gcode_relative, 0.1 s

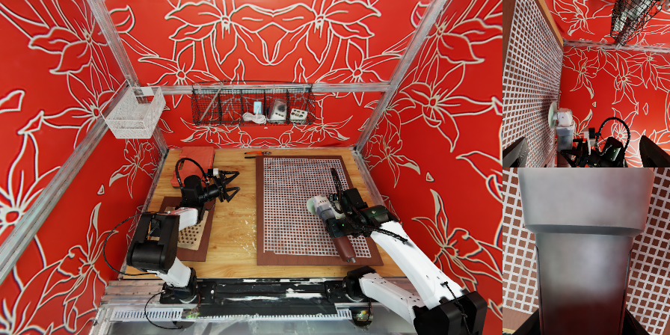R 192 -253 120, 30 5 -95, 20 -98 1, 55. L 364 129 192, 49 -87 -7, 8 -3 100, 94. Camera -136 63 872, 65 1 -76, 0 -100 -1

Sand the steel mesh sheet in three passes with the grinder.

T1 G91 G1 X2.9 Y-6.8 Z-0.2 A0.9 B-0.4 C0.1 S13.4
T2 G91 G1 X0.0 Y0.0 Z0.0 A0.0 B0.0 C0.0 S94.2
